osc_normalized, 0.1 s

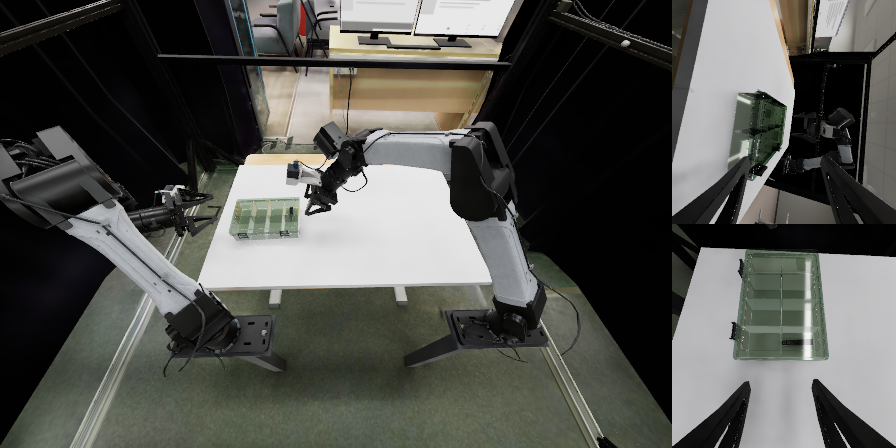R 334 137 85, -5 62 -78, 100 7 -1, 66. L 304 403 100, 49 -84 -25, 14 -21 97, 75. Camera -109 81 571, 60 -4 -80, -3 -100 2

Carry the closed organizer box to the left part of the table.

[0.000, 0.000, 0.000, 0.000, 0.000, 0.000, -0.40, 0.000, 0.000, 0.000, 0.000, 0.000, 0.000, -0.60]
